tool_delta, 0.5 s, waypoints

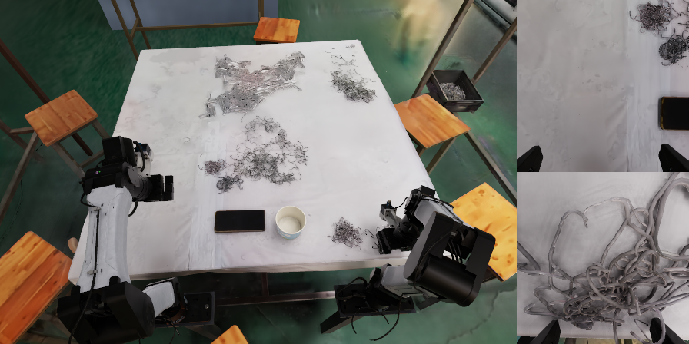R 399 855 294, 1 100 -9, 99 0 12, 72. L -304 661 397, -3 90 43, 100 0 5, 94. Camera 868, -2 82 57, 100 2 0

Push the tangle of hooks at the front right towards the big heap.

R576510493499508489499 L500500500500500500501
